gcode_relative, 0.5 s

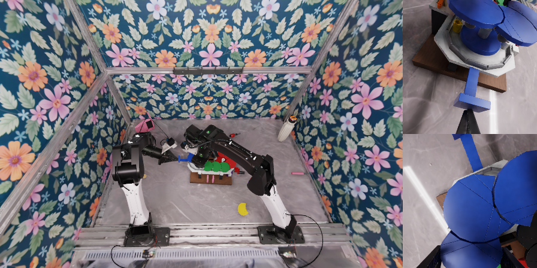R 306 61 149, 10 13 -99, 88 -48 2, 59. L 356 198 89, -5 -86 -51, -95 -12 29, 0. Camera -119 62 883, 64 -1 -77, -1 -100 0

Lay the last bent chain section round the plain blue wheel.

T1 G91 G1 X-0.6 Y-3.3 Z-14.1 A-0.2 B0.4 C4.8 S52.5
T2 G91 G1 X0.6 Y1.2 Z-1.6 A0.7 B-0.1 C0.1 S0.0
